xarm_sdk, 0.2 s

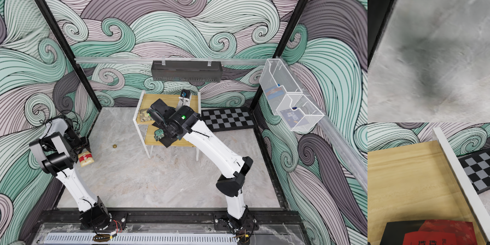R 337 -74 374, 83 -27 -49, -32 -95 -1, 84. L 324 506 60, -13 -7 -99, 50 -86 0, 59. Camera -133 -61 873, 65 0 -76, 0 -100 0
right.set_servo_cartesian([336.8, -73.5, 374.3, -179.4, -60.8, -18.9])
right.set_gripper_position(789)
left.set_servo_cartesian([323.6, 506.4, 59.8, -180.0, 8.3, 30.3])
left.set_gripper_position(560)

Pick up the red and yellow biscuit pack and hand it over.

right.set_servo_cartesian([342.7, -78.0, 395.3, -178.6, -67.1, -22.1])
right.set_gripper_position(762)
left.set_servo_cartesian([321.9, 499.2, 86.8, -180.0, 8.0, 30.4])
left.set_gripper_position(524)
